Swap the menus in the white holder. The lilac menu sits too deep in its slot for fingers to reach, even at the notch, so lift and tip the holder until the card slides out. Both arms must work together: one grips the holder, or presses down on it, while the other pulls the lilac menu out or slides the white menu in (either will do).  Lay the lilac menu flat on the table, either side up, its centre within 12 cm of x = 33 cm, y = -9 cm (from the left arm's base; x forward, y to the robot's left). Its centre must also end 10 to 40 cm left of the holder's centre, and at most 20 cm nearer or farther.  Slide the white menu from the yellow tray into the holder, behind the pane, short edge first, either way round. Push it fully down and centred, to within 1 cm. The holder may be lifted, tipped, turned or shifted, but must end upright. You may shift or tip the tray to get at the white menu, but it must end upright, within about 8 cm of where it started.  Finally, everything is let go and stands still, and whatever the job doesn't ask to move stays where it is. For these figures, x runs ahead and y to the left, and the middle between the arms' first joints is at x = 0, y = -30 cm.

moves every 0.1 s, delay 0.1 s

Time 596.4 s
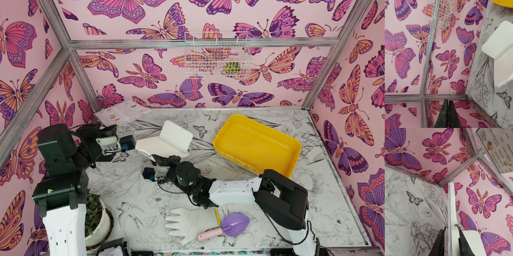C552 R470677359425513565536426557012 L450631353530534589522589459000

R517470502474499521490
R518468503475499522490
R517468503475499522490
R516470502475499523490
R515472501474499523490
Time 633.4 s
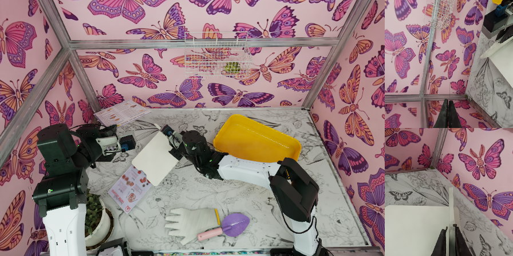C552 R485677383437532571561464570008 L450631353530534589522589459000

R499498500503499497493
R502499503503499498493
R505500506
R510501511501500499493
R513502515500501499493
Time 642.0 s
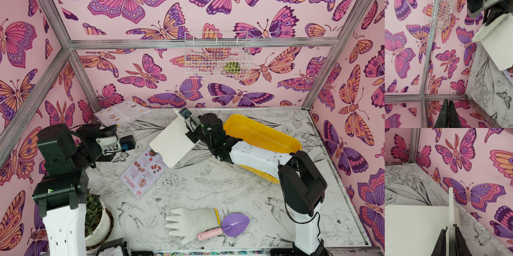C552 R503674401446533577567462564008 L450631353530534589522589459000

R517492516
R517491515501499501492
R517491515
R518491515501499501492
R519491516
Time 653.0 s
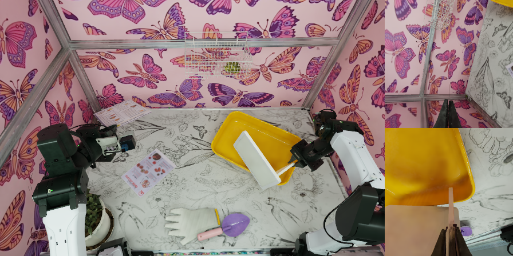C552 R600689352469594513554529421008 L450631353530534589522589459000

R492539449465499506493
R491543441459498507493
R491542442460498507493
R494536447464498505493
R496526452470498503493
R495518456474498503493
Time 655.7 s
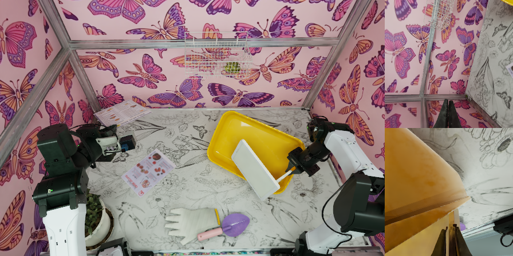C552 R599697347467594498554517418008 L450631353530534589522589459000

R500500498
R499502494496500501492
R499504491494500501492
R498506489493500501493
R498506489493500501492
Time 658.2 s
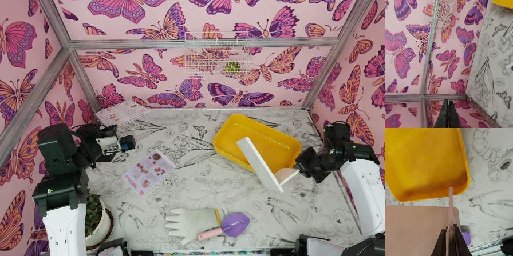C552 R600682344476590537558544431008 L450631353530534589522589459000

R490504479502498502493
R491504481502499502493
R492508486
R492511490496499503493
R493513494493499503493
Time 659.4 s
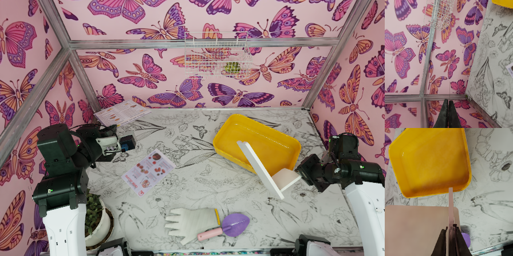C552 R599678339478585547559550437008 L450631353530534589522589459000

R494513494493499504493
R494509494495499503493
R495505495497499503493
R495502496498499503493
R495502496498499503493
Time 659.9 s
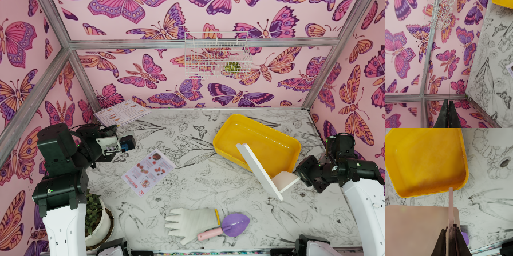C552 R599681339477587543559548435008 L450631353530534589522589459000

R495502496498500502493
R495502496498500502493
R496502496498500502493
R496502496498500502493
R497502496498500502492
R497502496498500502493
R497502496498500502493
R497502496498500502493
R497502496498500502493
R497501496
R497501497
R498500498
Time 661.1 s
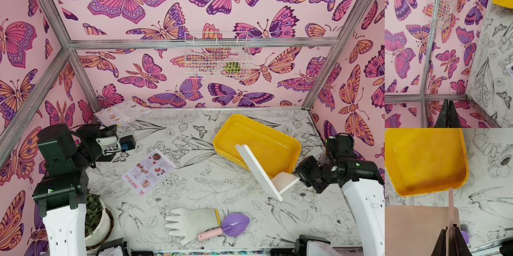C552 R598682338476587542559548435008 L450631353530534589522589459000

R498500499
R498500499
hold
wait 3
R498502498496499501493
R498504497493499501493
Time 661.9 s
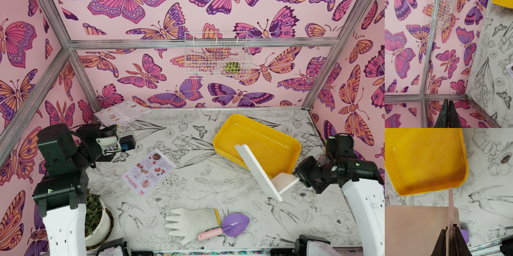C552 R598682338475587542558548434008 L450631353530534589522589459000

R498505497490498501493
R499502497490498501493
R499499498491497501493
R499498497492497501493
R499499496491497501493
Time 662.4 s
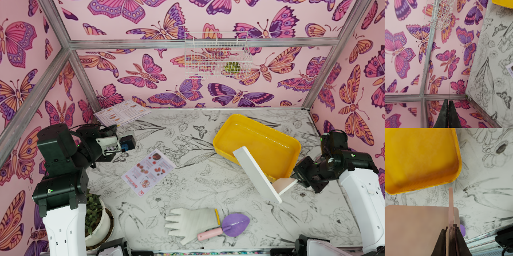C552 R597685336473592529558540429008 L450631353530534589522589459000

R499499495490496501493
R499500495490496501493
R498500494489495501493
R498501492489495501493
R498500491489495501492
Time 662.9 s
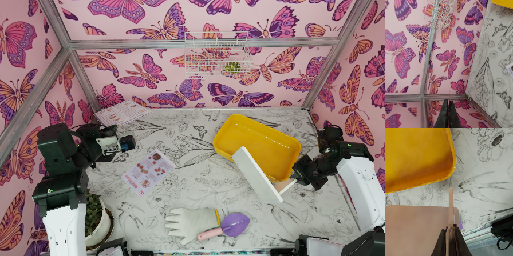C552 R597687336471594517558532425008 L450631353530534589522589459000

R498501490488495501493
R498501490487495501493
R498502490487495502493
R498503491487495502493
R498504490487495502493
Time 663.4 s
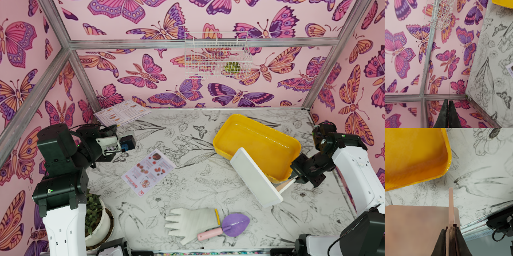C552 R596689336469595505559524423008 L450631353530534589522589459000

R498504491486495502493
R498505492486495502493
R498505492485496502493
R499505491485496502493
R499504490485496502493
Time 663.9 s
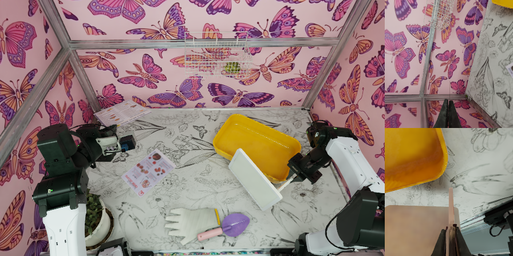C552 R596693338467594493560515422008 L450631353530534589522589459000

R499503489485496502493
R498503489486496502493
R498502488487496502493
R498502488489496502493
R499501488491496502493
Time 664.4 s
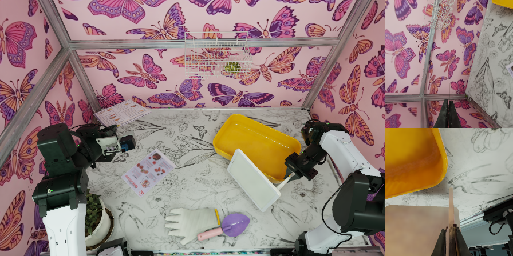C552 R596697340466593484560508421008 L450631353530534589522589459000

R499501489492496502493
R499501490493496501493
R499503491493496501493
R499503492493496501493
R499504492493497501493
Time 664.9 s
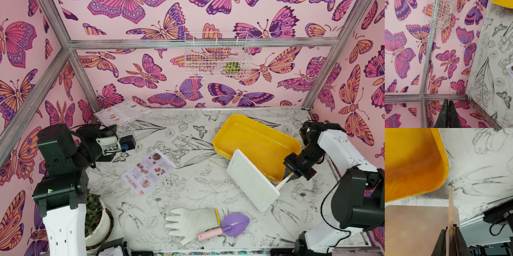C552 R596699341466592482561507421008 L450631353530534589522589459000

R499502490493497501493
R499500488494497501493
R499498486493497501493
R499498485492497502493
R499498484492497502493
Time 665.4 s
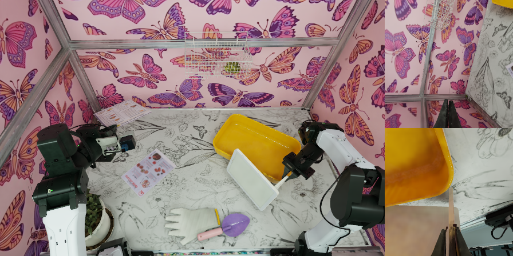C552 R596700342466593483561508421008 L450631353530534589522589459000

R499498484492497502493
R499498484492497502493
R499498484492497501493
R499498484492497501493
R499497484492497501493
R499497484492497501493
R499497485492497501493
R499497485492497501493
R499501485492497501493
R499505485493497501493
R499508485493497501493
R499511485493497501493
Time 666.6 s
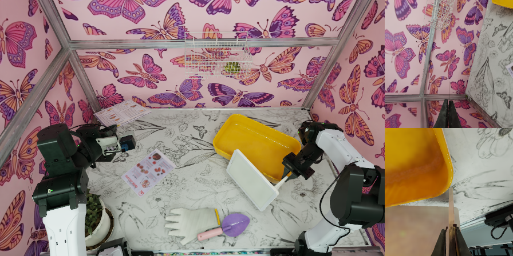C552 R596701342466592482561507421008 L450631353530534589522589459000

R499511487493497501493
R499511488494497501493
R499510488494497501493
R499508487494497501493
R499506487494497501533
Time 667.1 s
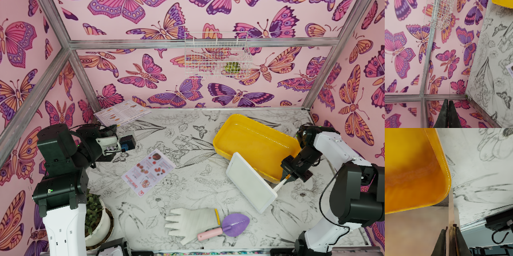C552 R596705341466592481561506421008 L450631353530534589522589459000

R500507488495497501533
R502506489495497499524
R504506489495497497500
R506505489494497496500
R506505488494497496500
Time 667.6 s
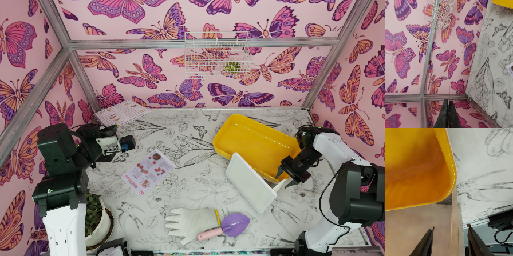C552 R594706341462591482561509421040 L450631353530534589522589459000

R507500489496497496520
R508494489497497496520
R510482491501498495511
R512470492504499494500
R513460494507499494500
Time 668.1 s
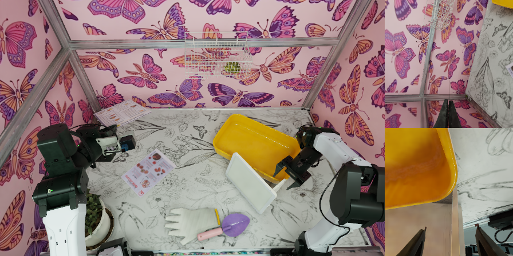C552 R594704341462591483561511421059 L450631353530534589522589459000

R513457494508500493500
R511462492506498494500
R509467491505495493500
R502475492505488493500
R497481493505482492500
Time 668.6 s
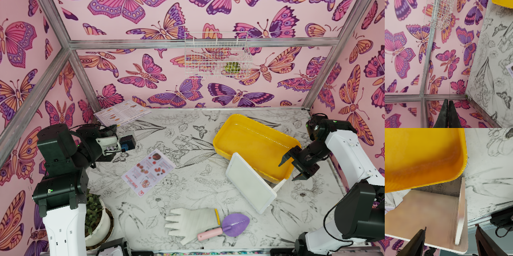C552 R595689344463593498561523424059 L450631353530534589522589459000

R492486494506477491500
R491487495507474490500
R493487496508474490500
R494487498509474489500
R495488499510474489500
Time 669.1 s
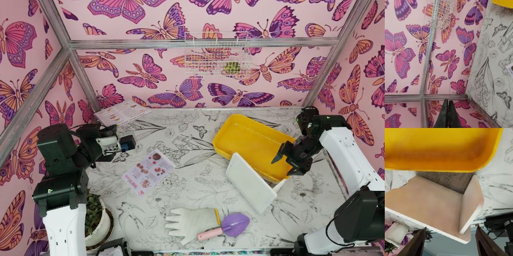C552 R587683346465594499579529446059 L450631353530534589522589459000

R494488500510473489500
R493491501509473489500
R492494503508472489500
R492499503506473489500
R493503504504474489500
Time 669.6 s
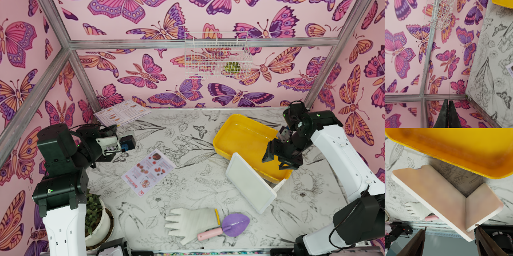C552 R577678348468595501593531479059 L450631353530534589522589459000

R493506506503473488500
R491506507504472488500
R490505507505472488500
R491504507505472489500
R492505508505473489500
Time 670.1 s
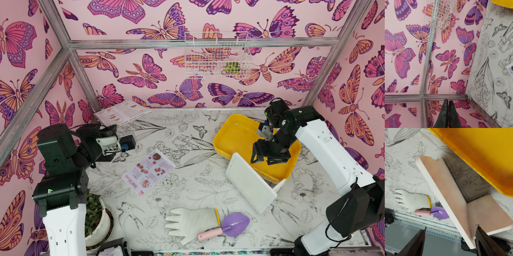C552 R567678351472596497595528513059 L450631353530534589522589459000

R492507508504474489500
R499508505503481489500
R501509505502483490500
R503509505502485491500
R501509507502486491500
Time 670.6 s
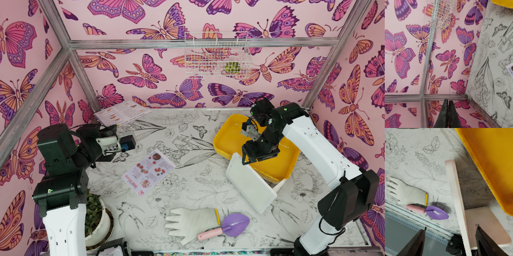C552 R560679353475597494589525538059 L450631353530534589522589459000

R504508505501489491500
R505507505501491491500
R506507505501491491500
R504508505501491491500
R503509504501490491500
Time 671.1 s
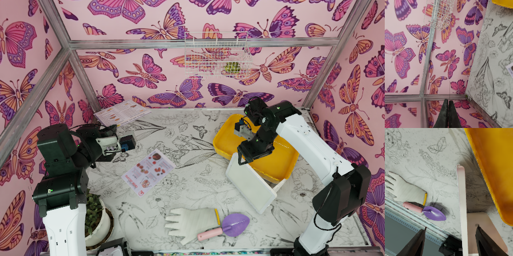C552 R556680355477597492584524548059 L450631353530534589522589459000

R504509504501490491500
R506507504501492492500
R509506504501495492500
R511505503501496492500
R511505503501497492500
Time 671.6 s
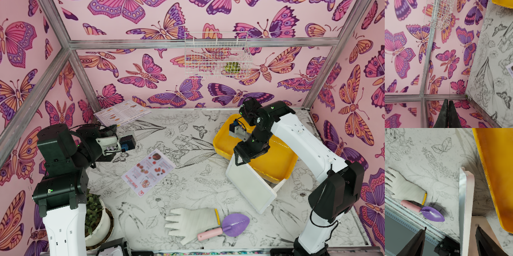C552 R554681356478597491580524555059 L450631353530534589522589459000

R511505503501498492500
R511505503501498492500
R511505503501498492500
R511505503501498492500
R511505503501498492500
R511505503501498492500
R510505502500498493500
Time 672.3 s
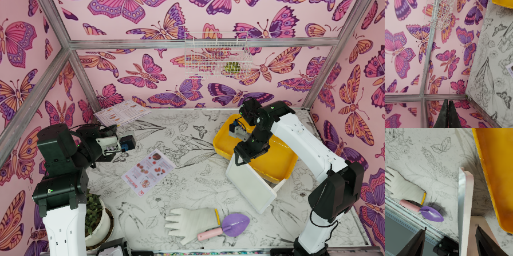C552 R554681356479597491580522556059 L450631353530534589522589459000

R508503501500499494500
R505502500500499496500
R504500500
R503500500
R502500500
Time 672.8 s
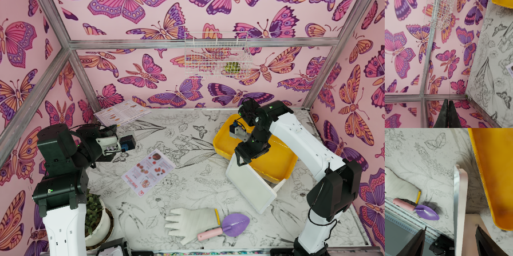C552 R556682356483598491580519557059 L450631353530534589522589459000

R502500500
R502501500
R502501500
R502501500
R502501500
R502501500
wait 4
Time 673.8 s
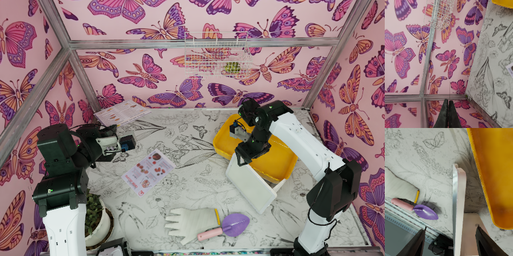C552 R557682356485598491580518557059 L450631353530534589522589459000

hold
R501507502498500498500
R502513505495499496500
R503520506494498495500
R503523506493498495500
R504523501495499496500
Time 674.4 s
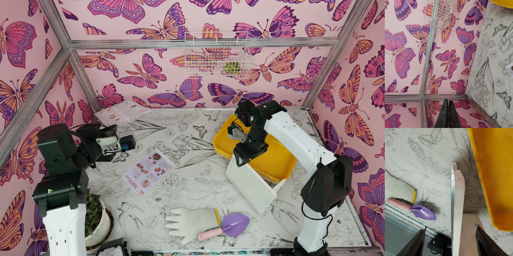C552 R556687358489598486580517557059 L450631353530534589522589459000

R503524499496499497500
R503524497497500498500
R502526496
R500521498
R500515500
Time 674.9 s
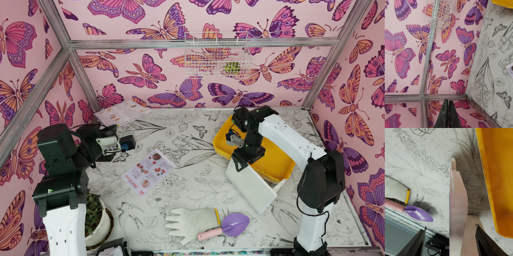C552 R557696357493598480580517557059 L450631353530534589522589459000

R499508502501500500460
R500506500500500500460
R500505498499500500460
R500505498499500500480
R501505498499500500489
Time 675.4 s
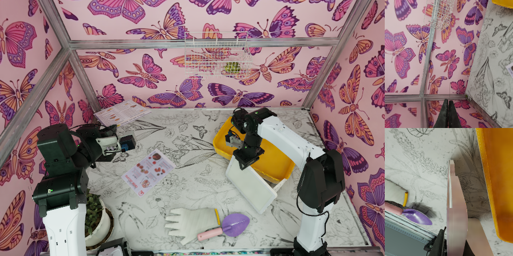C552 R557697357493598481580517557012 L450631353530534589522589459000

R501505498499500500489
R501505498499500500489
R499500497
R498495496500499500490
R496488494503498502490
R493480493505496503490
R491471491508495505490
R489462490511494507490
R489453489514493509490
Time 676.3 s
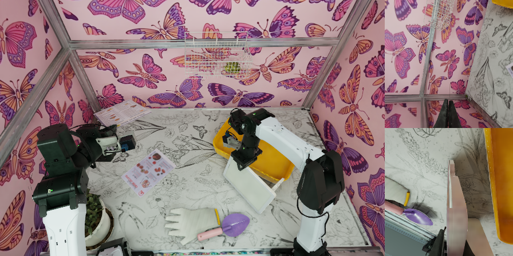C552 R554696356492598484577516562012 L450631353530534589522589459000

R489449488515492510490
R488451489515492509490
R488455490514492509490
R486458493515492510490
R485459495516492511490
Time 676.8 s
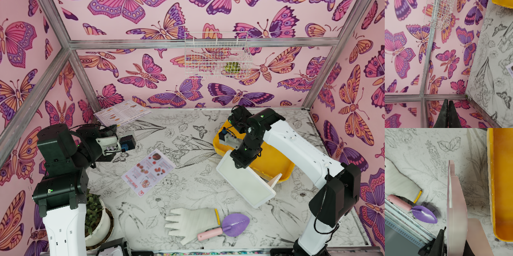C552 R549683352485599496568513572012 L450631353530534589522589459000

R484461498517492512490
R482464500517492512490
R480466502517491513490
R479468503517491513490
R479469503517491513490
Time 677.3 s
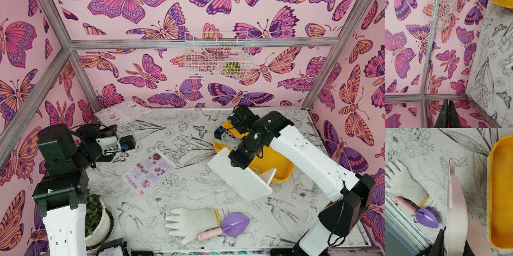C552 R541674351475596509557508582012 L450631353530534589522589459000

R479468502517491514490
R477466503518490515490
R476464504519490516490
R475463505519490516490
R474462505519490517490
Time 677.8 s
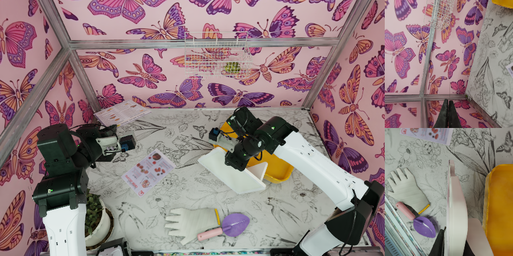C552 R536669350466593517547502588012 L450631353530534589522589459000

R473463509519489517490
R473463512520489517490
R473464517521489517490
R473464520522489517490
R473463522523488517490
